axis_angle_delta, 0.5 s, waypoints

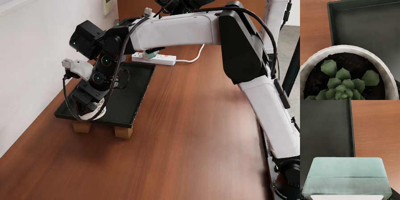R 425 -169 174, 63 0 -78, -6 -100 -4, 59. L 530 159 140, 48 -8 -87, -17 -99 0, 77. Camera 242 695 571, 17 -79 -58, -98 -21 0

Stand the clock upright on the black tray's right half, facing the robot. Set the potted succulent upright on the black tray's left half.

right position: 8.2 6.4 -3.0; rotation: -0.09 -0.98 0.15 28.7; gripper: 1.8
left position: -1.3 -6.0 -0.8; rotation: -0.15 -0.56 -0.81 7.6; gripper: 3.6
